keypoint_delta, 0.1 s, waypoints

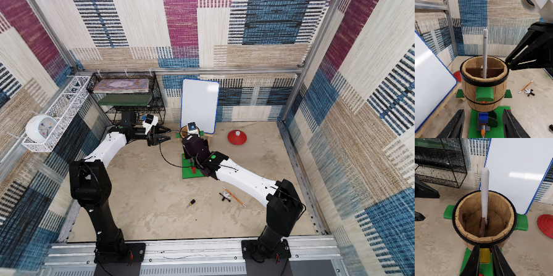R -72 646 496, -25 46 85, 96 0 28, 11. L -191 653 546, 98 15 9, 9 1 -100, 45. Camera 902, -1 78 62, 100 1 0

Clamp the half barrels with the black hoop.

R501498502481500494518500505 L500499500500503495500502504
